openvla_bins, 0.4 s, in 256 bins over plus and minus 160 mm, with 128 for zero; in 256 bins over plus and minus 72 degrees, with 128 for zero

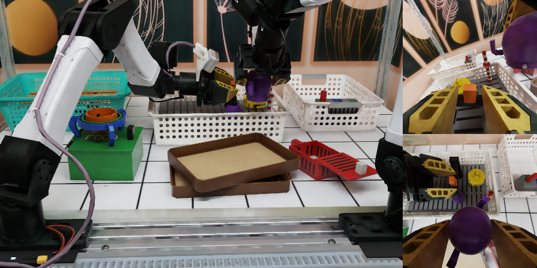R 128 -119 950, -4 48 88, 100 0 5, 62. L 77 -119 1058, 99 4 11, 5 66 -75, 35. Camera 403, 0 -93 -37

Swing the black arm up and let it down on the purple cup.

128 127 129 128 128 128 131 128 128 128 128 128 128 35
